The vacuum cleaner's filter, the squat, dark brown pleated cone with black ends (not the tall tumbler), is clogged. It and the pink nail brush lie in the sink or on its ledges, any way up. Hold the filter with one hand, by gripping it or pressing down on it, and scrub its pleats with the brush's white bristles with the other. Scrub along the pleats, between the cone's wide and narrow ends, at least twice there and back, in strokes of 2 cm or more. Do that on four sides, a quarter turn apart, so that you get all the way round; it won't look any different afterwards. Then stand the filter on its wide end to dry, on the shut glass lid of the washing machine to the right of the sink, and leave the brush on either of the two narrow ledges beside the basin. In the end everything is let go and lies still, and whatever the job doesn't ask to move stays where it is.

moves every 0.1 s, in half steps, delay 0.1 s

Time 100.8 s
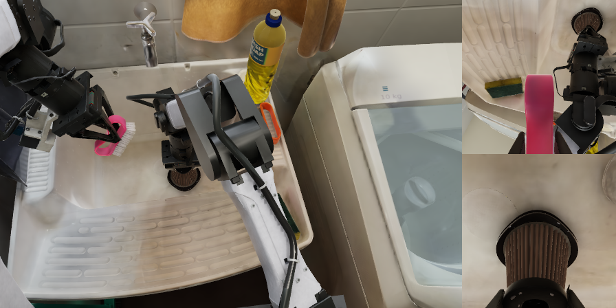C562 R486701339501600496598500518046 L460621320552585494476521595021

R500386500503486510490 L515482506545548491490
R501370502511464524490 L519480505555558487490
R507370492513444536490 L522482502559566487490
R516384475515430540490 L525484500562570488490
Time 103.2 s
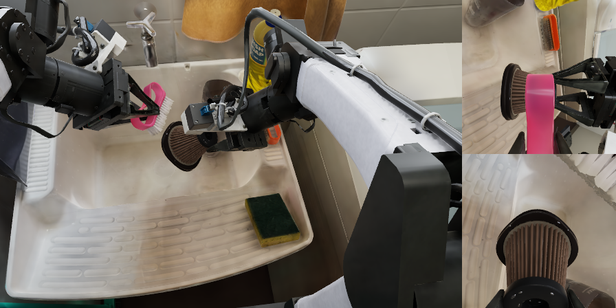C562 R497622320433574502466467588046 L476603319568568527570429499021

R489468485512488514490 L507516496
R492472493509494511490 L507512496
R493474492506496510490 L505508497
R493474492505498509490 L504504500
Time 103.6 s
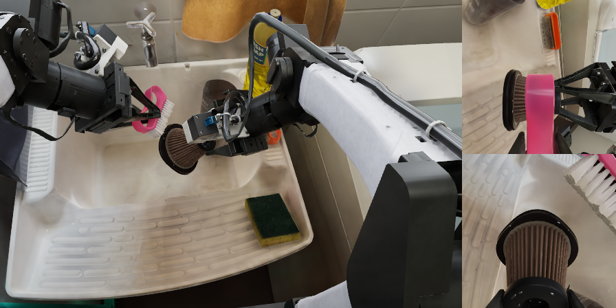C562 R496621320432573502464464586046 L477604318569568526570429500021

R494474494505498509490 L503504501
R495478496502498508490
R498486497
R497492499
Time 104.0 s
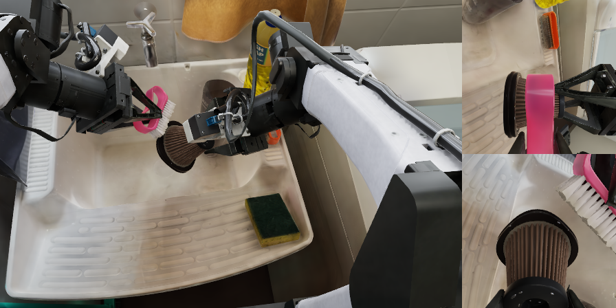C562 R495619319429571502464461585046 L477604318570567526569428500021

R499494503
R499496503
R499496503
R500496504
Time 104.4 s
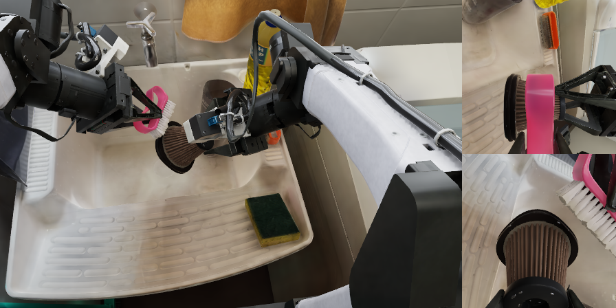C562 R495618319429570502464461585046 L477605318570567526569428500021

R500496504
R500496504
R500496504
R500496504
R500496504
R500498504
hold
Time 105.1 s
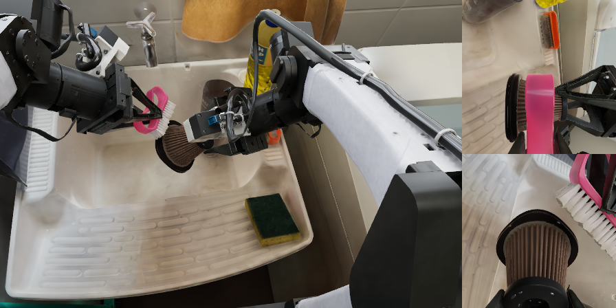C562 R495618319429570502464461585046 L477605318570567526569428500021

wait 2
L502502496
L506506494501502502490
L508508493
L508508493504502502490
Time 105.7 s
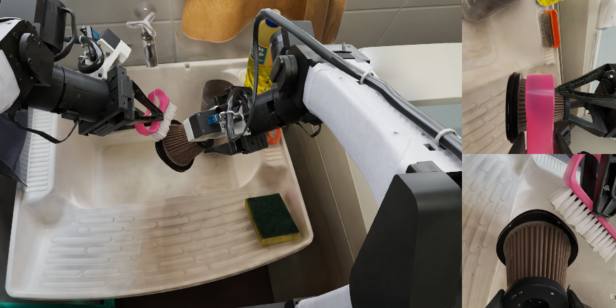C562 R495618319429570502464461585046 L479607318570567525569428499021

L505506493
L504504491
L505500493
L505498493505500504490
